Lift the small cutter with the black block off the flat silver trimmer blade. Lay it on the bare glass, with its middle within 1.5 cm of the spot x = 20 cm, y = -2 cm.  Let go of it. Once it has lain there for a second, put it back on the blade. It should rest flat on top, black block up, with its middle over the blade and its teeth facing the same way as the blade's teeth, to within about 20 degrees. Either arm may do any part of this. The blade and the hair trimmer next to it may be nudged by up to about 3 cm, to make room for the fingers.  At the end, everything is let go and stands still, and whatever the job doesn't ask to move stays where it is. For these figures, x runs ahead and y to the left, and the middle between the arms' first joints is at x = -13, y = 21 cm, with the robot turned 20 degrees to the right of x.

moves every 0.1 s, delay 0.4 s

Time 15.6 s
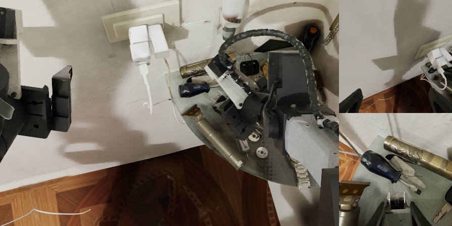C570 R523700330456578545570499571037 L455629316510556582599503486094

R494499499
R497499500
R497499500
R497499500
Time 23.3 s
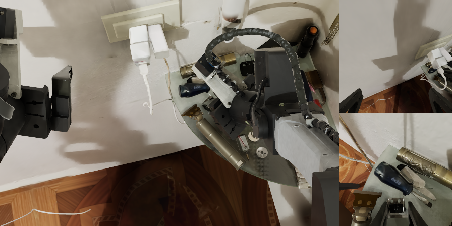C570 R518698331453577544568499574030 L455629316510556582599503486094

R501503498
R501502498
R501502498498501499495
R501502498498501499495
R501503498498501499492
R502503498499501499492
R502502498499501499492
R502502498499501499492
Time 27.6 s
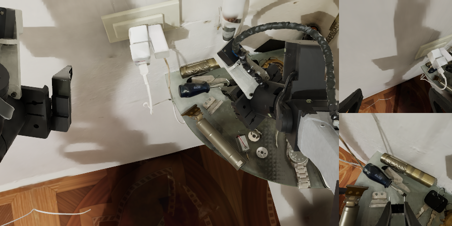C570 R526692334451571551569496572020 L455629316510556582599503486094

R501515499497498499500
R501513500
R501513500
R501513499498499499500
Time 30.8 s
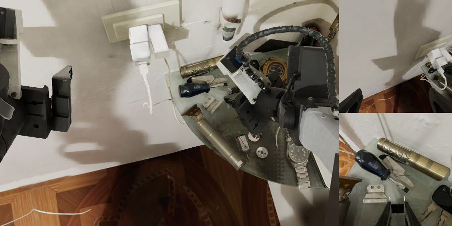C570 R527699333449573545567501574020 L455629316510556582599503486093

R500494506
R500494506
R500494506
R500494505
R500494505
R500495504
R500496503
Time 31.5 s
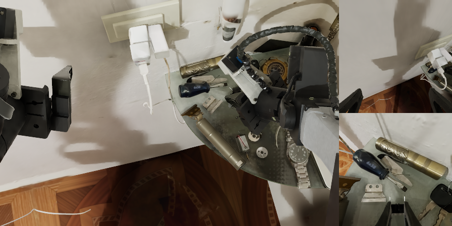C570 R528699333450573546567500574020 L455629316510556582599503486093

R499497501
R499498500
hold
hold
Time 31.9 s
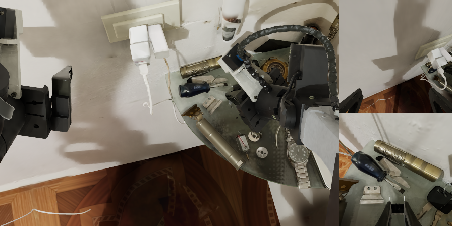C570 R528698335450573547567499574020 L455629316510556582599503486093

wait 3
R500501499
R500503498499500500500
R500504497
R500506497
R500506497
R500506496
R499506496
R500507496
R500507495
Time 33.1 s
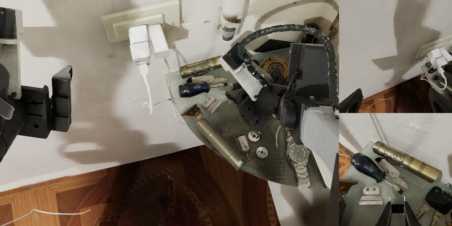C570 R528698335450572548568498574020 L455629316510556582599503486093

R500507495
R500507495497500500500
R499507495497500500500
R500506496
R500506496
R500505496
R500505497
R500504497
R500502498
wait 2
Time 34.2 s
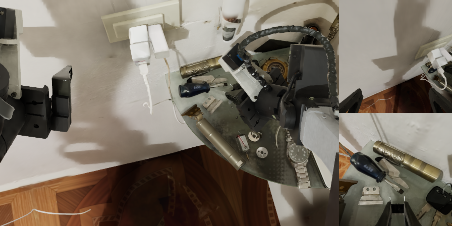C570 R528698335450572547568499574020 L455629316510556582599503486093

R500501499499500500514
R500501499499500500507
hold
hold
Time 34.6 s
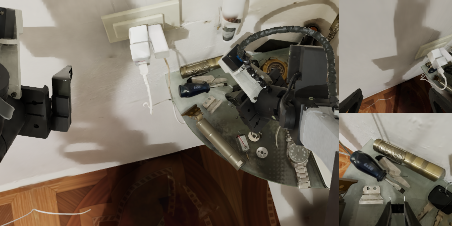C570 R528699334450573547568499574020 L455629316510556582599503486093

hold
hold
hold
R500495502502500500500
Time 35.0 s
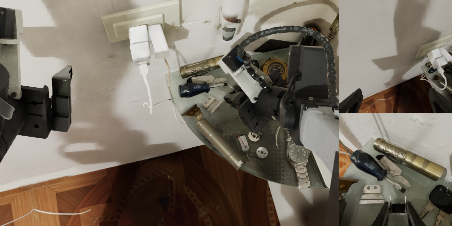C570 R528699334450573546568500574027 L455629316510556582599503486093

R500490503503500500500
R500487504504500500500
R500484504505500500500
R500484504505500500500
R500485504505500500500
R500485505505500500500
R500485505505500500500
R500485505505500500500
R500485505505500500500
R500487505505500500500
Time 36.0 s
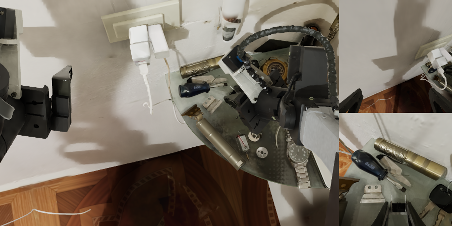C570 R528699334450573546568500574027 L455629316510556582599503486093

R500492504503500500500
R500496503
R500498502
R500499502
R500499502
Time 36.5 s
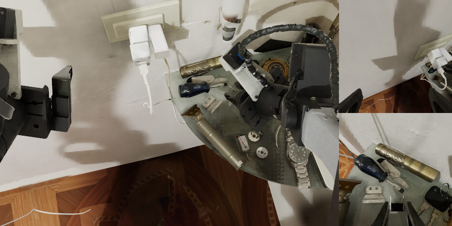C570 R528696334450572548568498574027 L455629316510556582599503486093

R500499502
R500499502
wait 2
R500503500
R500506499499500500500
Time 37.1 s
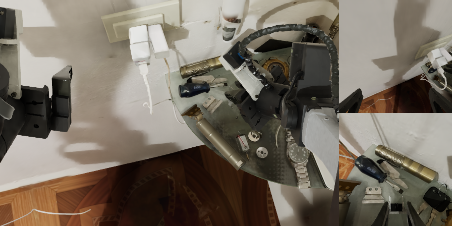C570 R528695335450572549568497573027 L455629316510556582599503486093

R500509498497500500500
R500513497496500500500
R500514496496500500500
R500516495495500500500
R500517495495500500500
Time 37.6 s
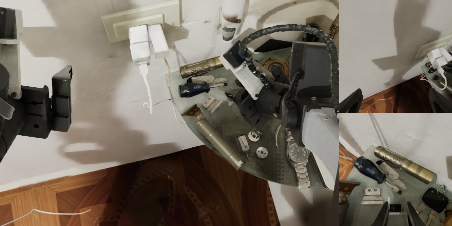C570 R528695335450571549568496573027 L455629316510556582599503486093

R500516495495500500500
R500514496495500500500
R500512496496500500500
R500511497496500500500
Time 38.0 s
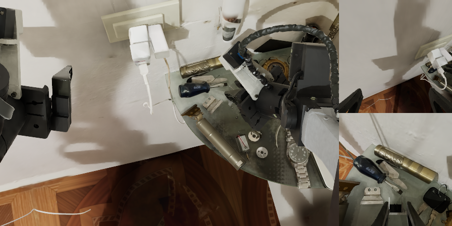C570 R528696335450572549568497573027 L455629316510556582599503486093

R500511497497500500500
R500511497497500500500
R500508497
R500505498
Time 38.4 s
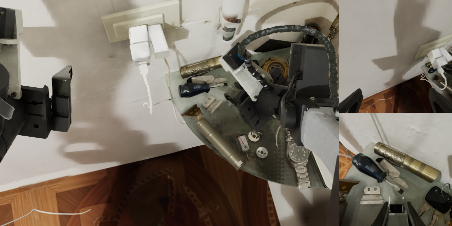C570 R528697335450572548568498574027 L455629316510556582599503486093

R500503498
R500503498
R500503498
R500503498
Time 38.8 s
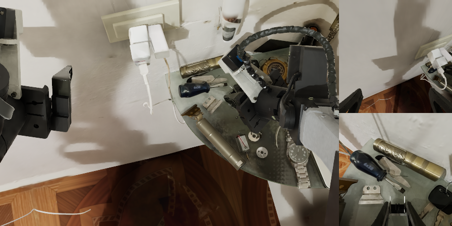C570 R528699334450573547568499574027 L455629316510556582599503486093

R500503498
R500503498
R500503498
R500503498
R500503497
R500502497
R500502497498500500495
R500502497498500500495
R500502497498500500492
R500502498498500500492
R500502498498500500492
R500502498498500500492
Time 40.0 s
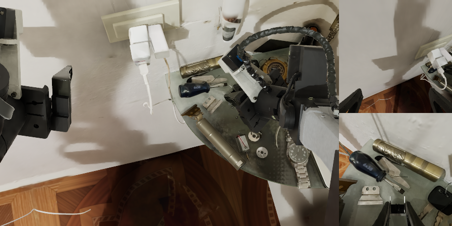C570 R528699335450573547568499574023 L455629316510556582599503486093

R500502498499500500495
R500502499499500500506
R500502499
R500502499
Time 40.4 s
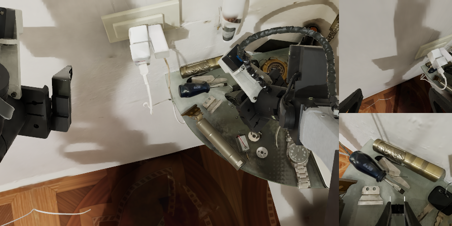C570 R528699335450573547568499574020 L455629316510556582599503486093

R500494500501500500500
R500487502503500500500
R500484503505500500500
R500480504506500500500
R500480504506500500500
R500481504506500500500
R500481506506500500500
R500481507507500500500
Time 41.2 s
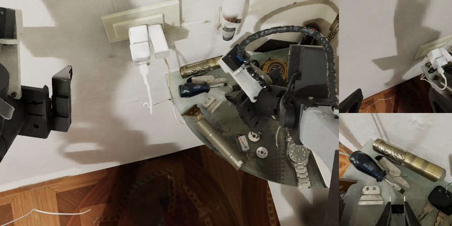C570 R528699334450573547568500574020 L455629316510556582599503486093

R500481507507500500500
R500481507507500500500
R500482508507500500500
R500485507507500500500
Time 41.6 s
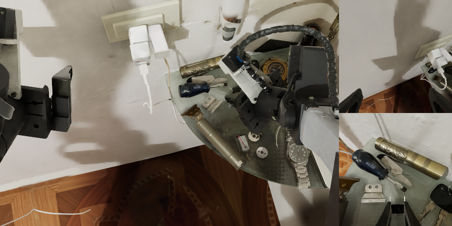C570 R528699334450574545568501574020 L455629316510556582599503486093

R500491506505500500500
R500496505503500500500
R500498503
R500499502
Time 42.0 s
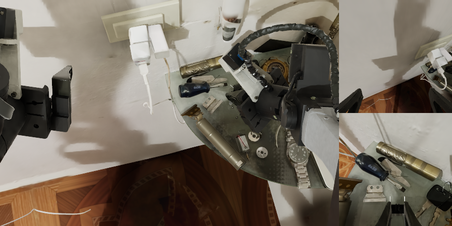C570 R528696334450573547568499574020 L455629316510556582599503486093

hold
hold
hold
hold
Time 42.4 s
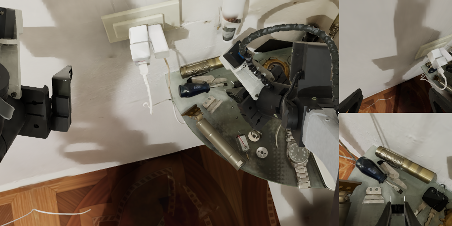C570 R528695335450571549568497573020 L455629316510556582599503486093

hold
R493497497
R486493494500499500500
R481492492
R476493491501498500500
R477498492
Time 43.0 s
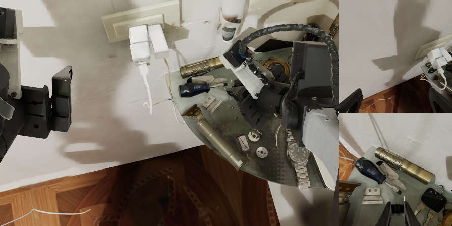C570 R528694335450571550568496573020 L455629316510556582599503486093

R480503493500499500500
R486504495
R492505498499500499500
R496506499
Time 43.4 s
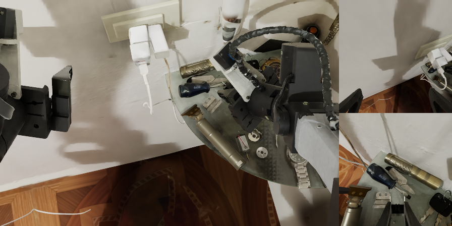C570 R523692333449570549567496574020 L455629316510556582599503486093

R498507500499500499500
R498510499498500499500
R498513497497500499500
R498514497496500499500
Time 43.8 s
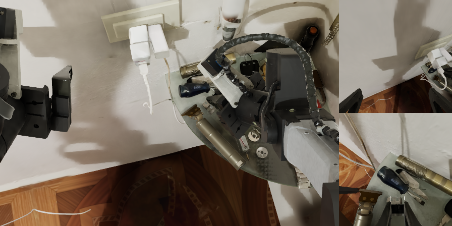C570 R519694331448571548566497575020 L455629316510556582599503486093

R498516496495500499500
R498516496495499499500
R498514496496499499500
R498512497497499499500
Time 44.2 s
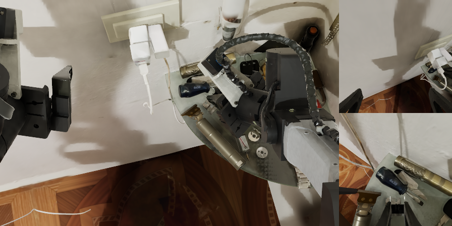C570 R519694331449571549567497574020 L455629316510556582599503486093

R497509497
R497509497
R498509497
R498509497
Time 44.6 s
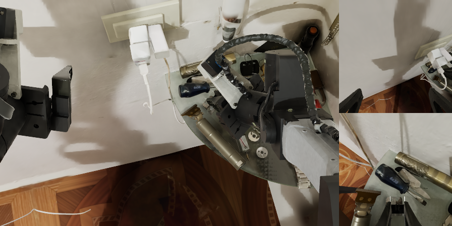C570 R519696331449572547567499574020 L455629316510556582599503486093

R498508498
R498505498
R499502499
hold
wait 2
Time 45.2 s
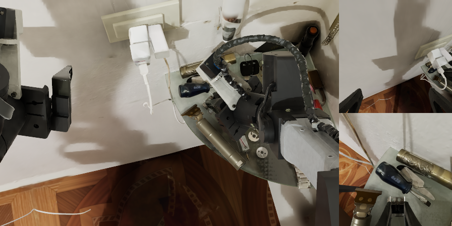C570 R518698330449573546566500575020 L455629316510556582599503486093

R500500500500500500514
R500500500500500500507
hold
hold
hold
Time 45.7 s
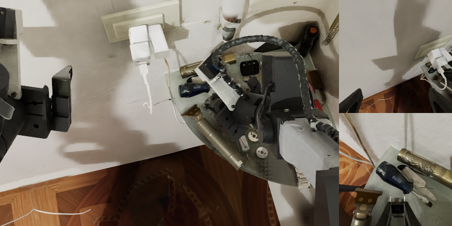C570 R518698330449573545566500575022 L455629316510556582599503486093

hold
hold
R500493502502500500500
R500485503504500500500
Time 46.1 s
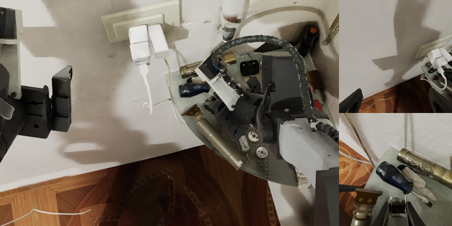C570 R518698330449573545566500575027 L455629316510556582599503486093

R500478505506500501500
R500471506508500501500
R500467506510500501500
R501467504509500501500
R505471500508500501500
R509474496507500501500
R513479491506500501500
R514482489505499501500
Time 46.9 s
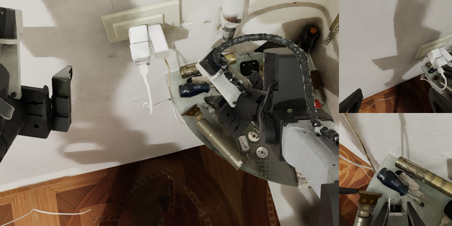C570 R518693332449570550566496575027 L455629316510556582599503486093

R513485489504499501500
R509487491503498501500
R507489492503498501500
R506489492502498502500
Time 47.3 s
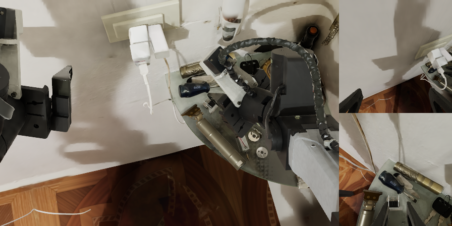C570 R520687331449567554567491574027 L455629316510556582599503486093

R507489492502498502500
R506488492502498502500
R506488492503498502500
R504490492502498502500
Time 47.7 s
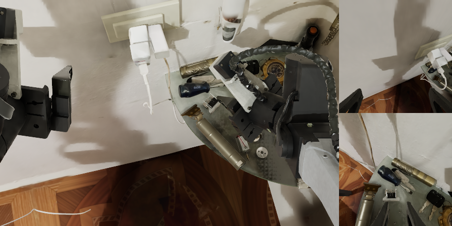C570 R523685328450566556567489573027 L455629316510556582599503486093

R502491494
R500492496
R500492497
R500492498
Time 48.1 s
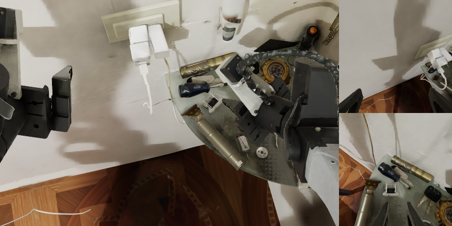C570 R525684327450566556567488573027 L455629316510556582599503486093

R500492498
R500493498
R500495499
R500498499
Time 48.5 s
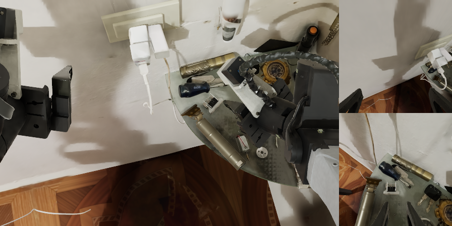C570 R526684326449566556567489574027 L455629316510556582599503486093

hold
hold
hold
hold
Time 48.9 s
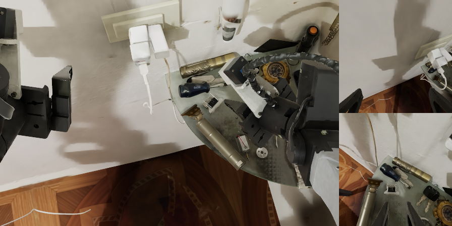C570 R526682326448564556566488574027 L455629316510556582599503486093

hold
hold
hold
hold
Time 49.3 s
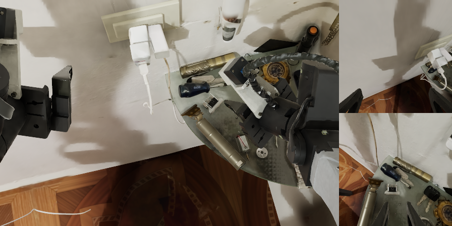C570 R526682326447564556566489574027 L455629316510556582599503486093

hold
hold
hold
hold
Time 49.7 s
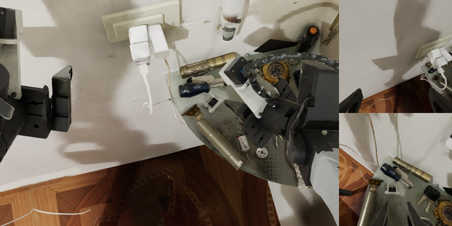C570 R526682326447564556566489574027 L455629316510556582599503486093

hold
hold
hold
hold
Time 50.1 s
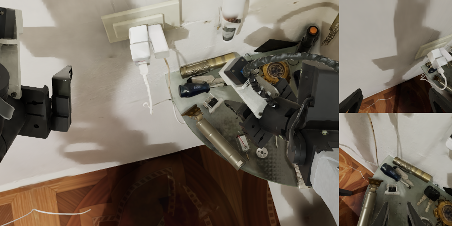C570 R526682326447564556566489574027 L455629316510556582599503486093

done
